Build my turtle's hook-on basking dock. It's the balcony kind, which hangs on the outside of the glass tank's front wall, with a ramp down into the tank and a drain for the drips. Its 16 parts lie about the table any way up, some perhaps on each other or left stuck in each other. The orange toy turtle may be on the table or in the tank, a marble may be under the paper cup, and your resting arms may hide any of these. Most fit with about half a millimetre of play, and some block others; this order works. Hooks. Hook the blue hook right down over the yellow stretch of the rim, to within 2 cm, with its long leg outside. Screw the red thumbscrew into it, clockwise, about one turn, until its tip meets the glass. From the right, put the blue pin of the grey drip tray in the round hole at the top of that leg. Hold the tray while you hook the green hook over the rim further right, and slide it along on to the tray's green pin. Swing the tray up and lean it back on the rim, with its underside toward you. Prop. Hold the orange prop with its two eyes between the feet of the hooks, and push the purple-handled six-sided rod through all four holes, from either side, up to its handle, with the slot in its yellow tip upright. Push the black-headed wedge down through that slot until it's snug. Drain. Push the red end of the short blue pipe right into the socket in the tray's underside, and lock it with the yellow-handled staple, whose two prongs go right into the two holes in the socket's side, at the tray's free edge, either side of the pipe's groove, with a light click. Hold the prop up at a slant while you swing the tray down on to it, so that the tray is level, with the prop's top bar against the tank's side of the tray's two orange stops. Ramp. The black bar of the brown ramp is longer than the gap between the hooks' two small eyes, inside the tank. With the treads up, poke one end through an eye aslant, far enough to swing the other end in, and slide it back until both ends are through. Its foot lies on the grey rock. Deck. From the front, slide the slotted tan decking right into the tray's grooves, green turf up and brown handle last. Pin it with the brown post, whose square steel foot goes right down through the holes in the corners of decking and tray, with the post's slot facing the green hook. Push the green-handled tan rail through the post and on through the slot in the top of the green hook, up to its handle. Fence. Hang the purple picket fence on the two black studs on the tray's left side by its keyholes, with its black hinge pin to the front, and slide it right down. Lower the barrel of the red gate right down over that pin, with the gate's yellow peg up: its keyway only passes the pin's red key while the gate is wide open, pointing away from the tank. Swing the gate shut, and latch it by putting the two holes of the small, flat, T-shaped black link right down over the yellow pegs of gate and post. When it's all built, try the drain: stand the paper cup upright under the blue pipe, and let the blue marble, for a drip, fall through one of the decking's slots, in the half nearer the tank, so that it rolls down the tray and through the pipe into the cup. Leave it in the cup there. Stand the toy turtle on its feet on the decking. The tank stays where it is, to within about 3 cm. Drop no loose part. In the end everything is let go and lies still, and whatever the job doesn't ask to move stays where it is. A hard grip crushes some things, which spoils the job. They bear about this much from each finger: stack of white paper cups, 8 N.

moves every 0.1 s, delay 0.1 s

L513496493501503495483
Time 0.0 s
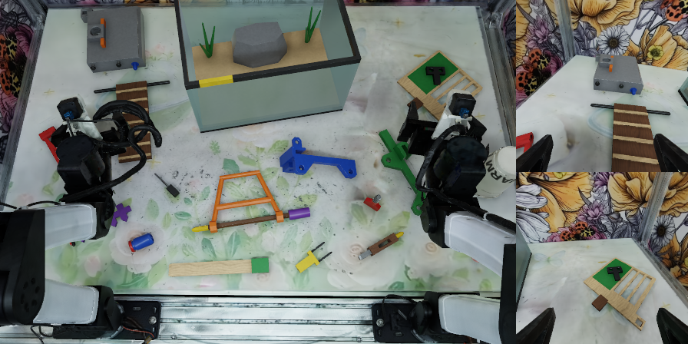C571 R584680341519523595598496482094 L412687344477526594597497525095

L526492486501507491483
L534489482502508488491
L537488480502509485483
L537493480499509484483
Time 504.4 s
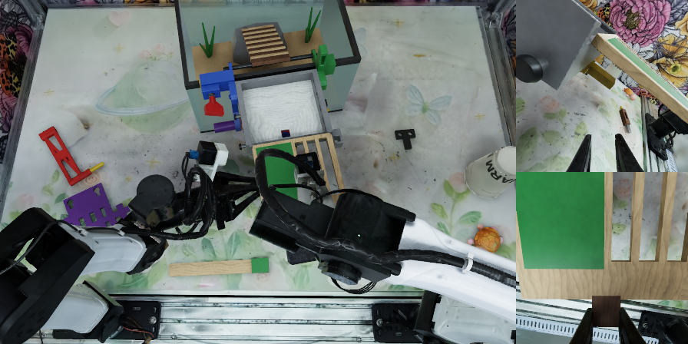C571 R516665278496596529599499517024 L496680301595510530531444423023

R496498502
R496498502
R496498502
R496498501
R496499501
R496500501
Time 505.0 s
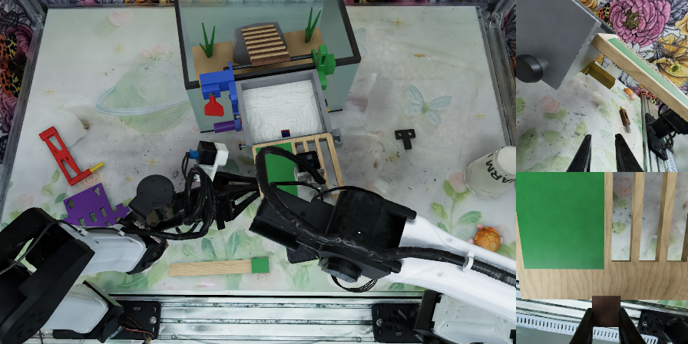C571 R516665278496596528599499517024 L496680301595510530531444423023

R496500502
R496500501
R496500501
R496499501
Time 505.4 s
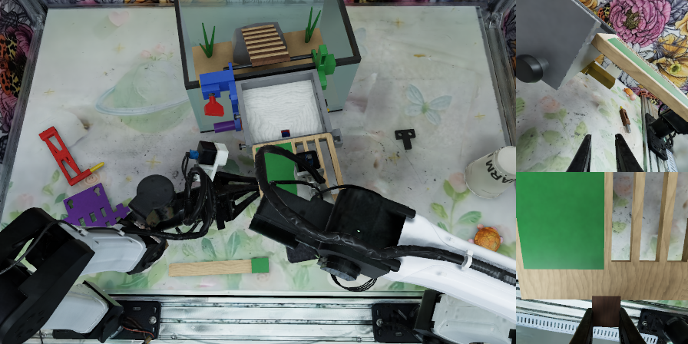C571 R516665278496596527599499517024 L496680301595510530531444423023

R497499501
R497499501
R497499501
R497499501
R501499498
R502498497
R502498497
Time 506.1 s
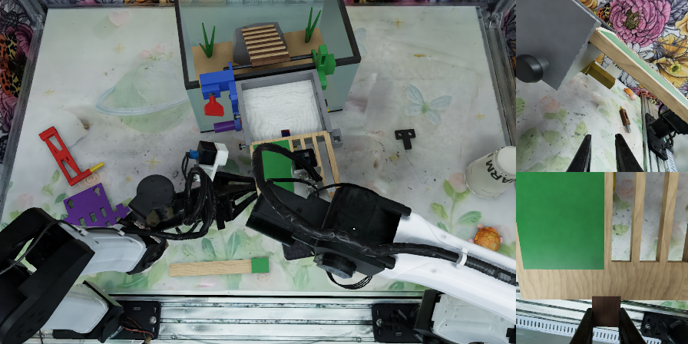C571 R515665279495596528599500516024 L496680301595510530531444423023

R502498498
R501497500498500500490
R501497501
R500497502
R500498503
R499498505
R499499506
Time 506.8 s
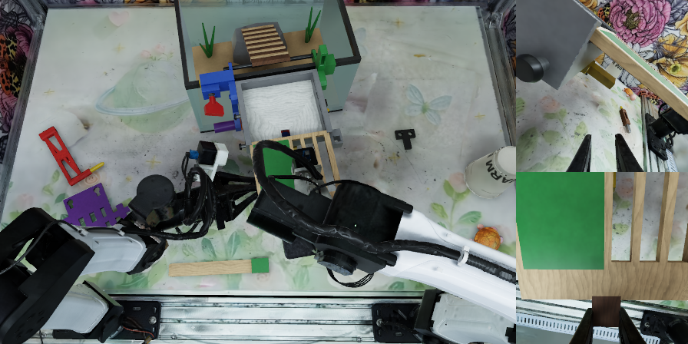C571 R515664279495596526599500517024 L496680301595510530531444423023

R498499507
R499499505
R499500504
R499500503
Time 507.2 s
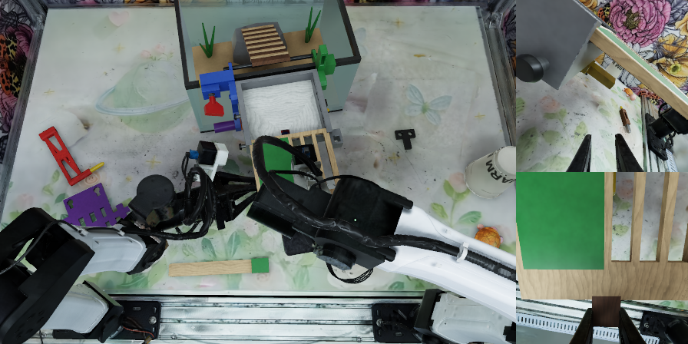C571 R515664280495596526599500517024 L496680301595510530531444423023

R499500503
R499500503
R499500503
R499500502
hold
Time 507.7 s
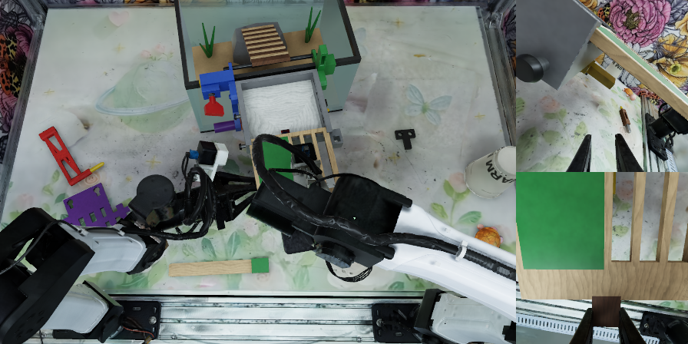C571 R515664281495596526599500517024 L496680301595510530531444423023

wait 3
R499500505
R498499511
R497499515
R497499516
R499499510
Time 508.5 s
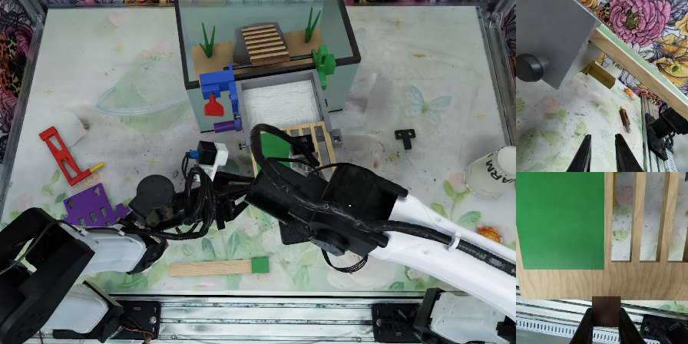C571 R514664285495597526599500516024 L496680301595510530531444423023

R499499510
R499499510
R498499512
R498499512501500499490
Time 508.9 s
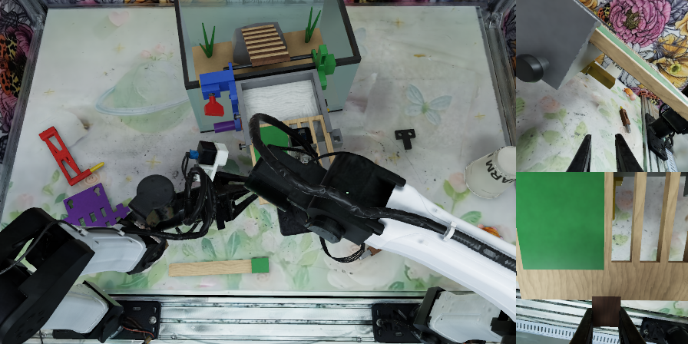C571 R514664288495597525599500517024 L496680301595510530531444423023

R498499512
R498499511
R500499509
R500499506
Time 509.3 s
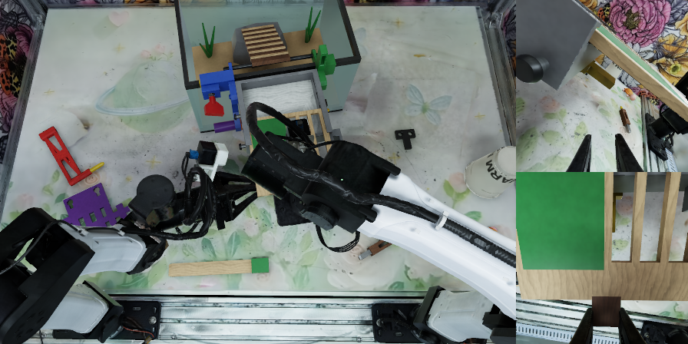C571 R513664291496597525599500516024 L496680301595510530531444423023

R501499504
R501499502
R501499502
R501499502
R501499502
R501499502
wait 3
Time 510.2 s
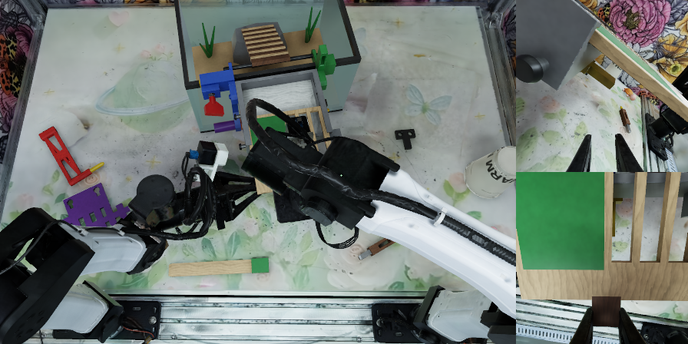C571 R513664291496597525599500516024 L496680301595510530531444423024

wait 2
R500500500500500500514
R500500500500500500512
R500500500500500500511
R503503496
R506494491497501498500
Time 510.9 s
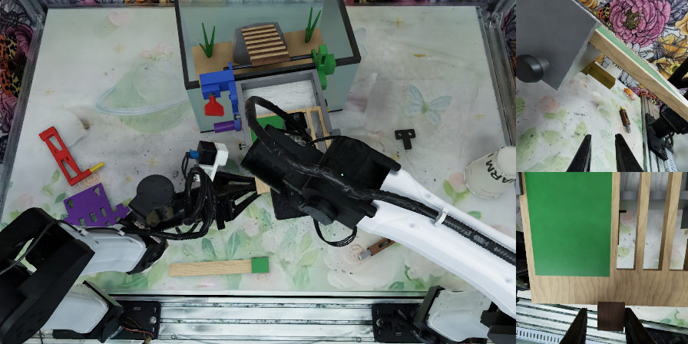C571 R511663293494596528598502517035 L496680301595510530531444423024

R507483488498501498500
R506473488505500502488
R507469488511499504488
R509469487515499506482
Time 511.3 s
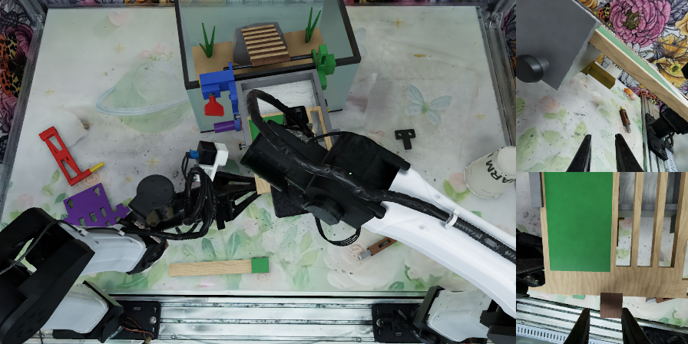C571 R511657292491594533598502519024 L496680301595510530531444423024

R509465489518500509488
R509465493519502512482
R507467495519503512488
R505468497519503514500
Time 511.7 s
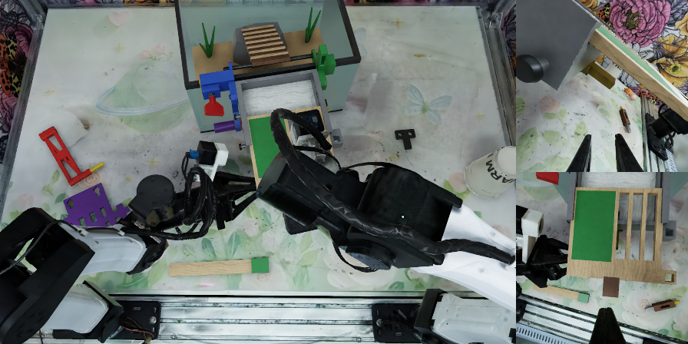C571 R512645289481584551597508523000 L496680301595510530531444423024

R503467498519504515500
R503473498518505517500
R502478498517505518500
R501492499516506519500
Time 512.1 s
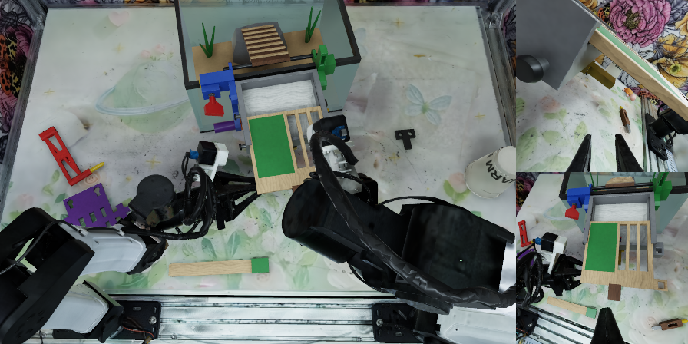C571 R513636288471569566595516525000 L496680301595510530531444423024

R500501499516506521500
R498515499516506523500
R496522499516506525500
R494526500515507528500
